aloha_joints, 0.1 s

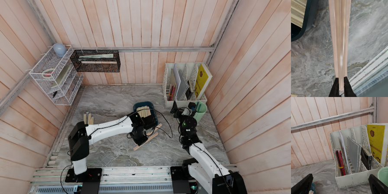R joints 11 52 17 38 16 12, 333 -286 259, 100 -8 4, -7 -97 -21, 91. L joints -63 109 91 -71 0 -10, 161 -18 116, -1 -1 -100, -80 -59 1, 9. Camera -122 -53 885, 63 -1 -77, -2 -100 0
[-1.105, 1.906, 1.591, -1.243, 0.003, -0.172, 0.10, 0.191, 0.909, 0.300, 0.663, 0.276, 0.204, 1.00]

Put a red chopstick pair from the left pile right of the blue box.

[-1.156, 2.056, 1.710, -1.228, -0.005, -0.196, 0.00, 0.191, 0.909, 0.300, 0.663, 0.276, 0.204, 1.00]
